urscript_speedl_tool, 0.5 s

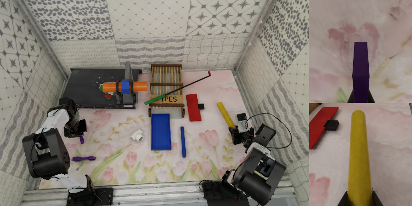R 387 866 431, -19 59 79, 97 -2 24, 30. L -394 873 407, -3 100 6, 95 1 30, 9. Camera 928, -2 82 57, 100 2 0

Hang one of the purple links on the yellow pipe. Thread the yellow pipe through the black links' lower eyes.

speedl(in_tool([0.201, -0.166, 0.031, 0.24, 0.64, -1.26]), a=5) # right
rq_move(255) # right
speedl(in_tool([0.108, 0.075, -0.129, -0.13, 1.29, 0.17]), a=5) # left
rq_move(255) # left
